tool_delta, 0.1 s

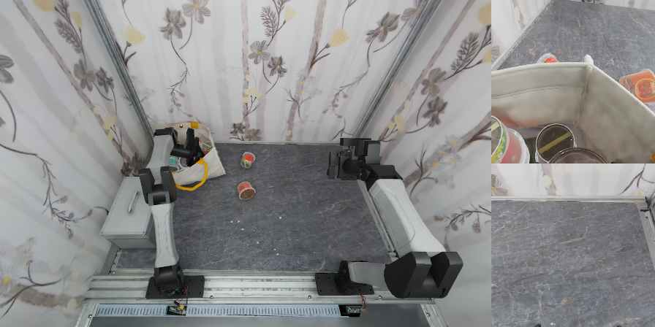R 373 649 495, 1 67 74, 100 -1 0, 74. L -183 770 644, 87 47 15, 20 -5 -98, 73. Camera 882, 1 77 64, 100 -2 0

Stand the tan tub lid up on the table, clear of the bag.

R500500500 L490499489502498499501
